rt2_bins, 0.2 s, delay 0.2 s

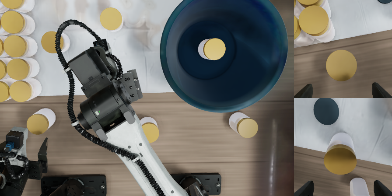R 332 37 140, 0 2 -100, 25 -97 -2, 75. L 192 257 136, 53 -6 -84, -16 -99 -3, 74. Camera 431 -17 855, -18 -3 -98, 0 -100 3

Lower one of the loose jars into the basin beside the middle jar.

0 128 128 128 128 127 129 54 128 128 127 128 129 128 54
